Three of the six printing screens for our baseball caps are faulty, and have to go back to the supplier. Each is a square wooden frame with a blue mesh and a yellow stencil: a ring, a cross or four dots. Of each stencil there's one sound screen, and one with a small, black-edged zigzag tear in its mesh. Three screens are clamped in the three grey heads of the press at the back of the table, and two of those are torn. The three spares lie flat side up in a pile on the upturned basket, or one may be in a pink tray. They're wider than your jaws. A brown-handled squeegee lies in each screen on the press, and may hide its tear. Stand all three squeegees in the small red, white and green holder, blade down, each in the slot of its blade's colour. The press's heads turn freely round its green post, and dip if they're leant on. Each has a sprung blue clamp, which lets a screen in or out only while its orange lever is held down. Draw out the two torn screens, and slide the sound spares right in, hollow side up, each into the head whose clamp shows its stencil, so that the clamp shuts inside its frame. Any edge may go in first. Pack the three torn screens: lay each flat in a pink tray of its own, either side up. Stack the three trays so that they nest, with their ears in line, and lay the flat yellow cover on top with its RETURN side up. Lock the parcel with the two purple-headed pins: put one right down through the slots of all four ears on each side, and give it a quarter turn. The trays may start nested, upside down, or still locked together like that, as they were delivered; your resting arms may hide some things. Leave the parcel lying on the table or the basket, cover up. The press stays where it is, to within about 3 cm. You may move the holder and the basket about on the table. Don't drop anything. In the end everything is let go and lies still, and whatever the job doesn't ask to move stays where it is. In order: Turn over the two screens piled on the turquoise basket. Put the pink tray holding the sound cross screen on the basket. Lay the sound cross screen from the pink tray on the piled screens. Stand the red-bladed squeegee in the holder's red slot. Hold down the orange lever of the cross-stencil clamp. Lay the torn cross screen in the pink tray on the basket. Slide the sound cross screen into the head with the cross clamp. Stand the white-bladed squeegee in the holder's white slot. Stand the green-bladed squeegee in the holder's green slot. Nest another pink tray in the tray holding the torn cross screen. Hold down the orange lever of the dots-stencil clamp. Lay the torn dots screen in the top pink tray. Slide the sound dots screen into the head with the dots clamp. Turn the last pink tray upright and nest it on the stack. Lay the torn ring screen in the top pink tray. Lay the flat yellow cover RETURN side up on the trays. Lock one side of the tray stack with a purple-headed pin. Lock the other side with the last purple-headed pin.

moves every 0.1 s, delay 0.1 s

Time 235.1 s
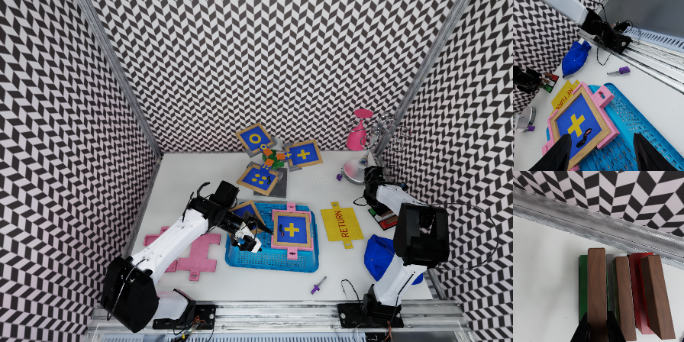C551 R629712373556580519534499406014 L506675323583551476447555435060

R497496505
R499497504
R500497502
R500497501
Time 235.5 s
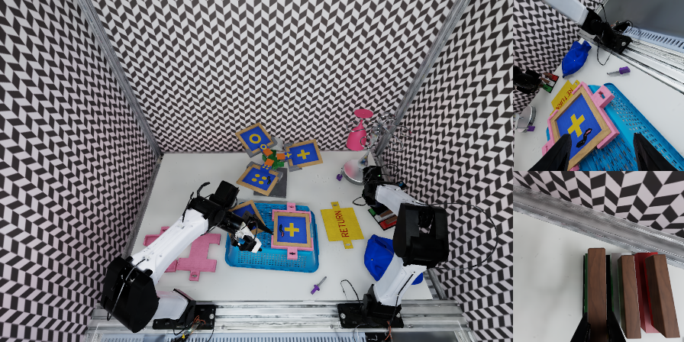C551 R628712374557580521536499407014 L506675323583551476447555435060

R500497501
R500498501
R500498501
R500498501
R500498501
R500498501
R500498501
R500498501
R500498501
R500498501
R500498501
R500498501
hold
R500498501
R500498501
R499499501
R499500500
R498502500500501501490
R498503500
R499505500
